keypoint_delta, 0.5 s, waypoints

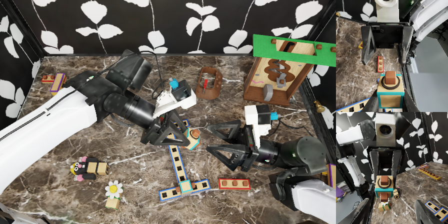R 101 467 217, -97 -13 21, 14 37 92, 65. L 33 455 217, 83 48 -28, -10 -36 -93, 31. Camera 712, -1 85 53, 100 1 0

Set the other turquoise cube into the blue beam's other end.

R505503490501498484495500494 L501502535478553536468530479
